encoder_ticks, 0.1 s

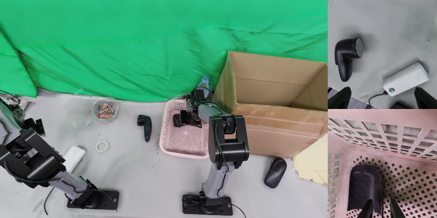R joints 6 106 63 -29 -13 4, 380 -142 26, 27 27 -92, 11 -96 -25, 25. L joints 53 94 85 -74 1 21, 189 486 160, 6 8 -100, 53 -84 -3, 92. Camera -109 -40 877, 55 0 -84, 4 -100 2
2121,3255,2770,1721,1898,2097,25,2655,3119,3012,1204,2063,2290,92

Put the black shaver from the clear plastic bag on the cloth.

2121,3255,2770,1721,1898,2097,24,2714,3173,3064,1193,2082,2337,92
